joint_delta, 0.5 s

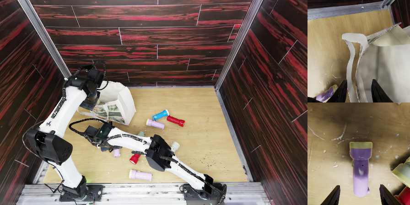R joints 68 145 137 -74 14 57, 226 168 78, 27 5 -96, 18 -98 0, 61. L joints -16 104 111 -82 -26 -88, 382 280 263, 34 38 -86, 93 -27 24, 36. Camera -119 -59 886, 63 0 -78, -1 -100 -1

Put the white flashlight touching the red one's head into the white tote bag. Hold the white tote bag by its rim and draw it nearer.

R485525423605502488499 L516499451541523523499
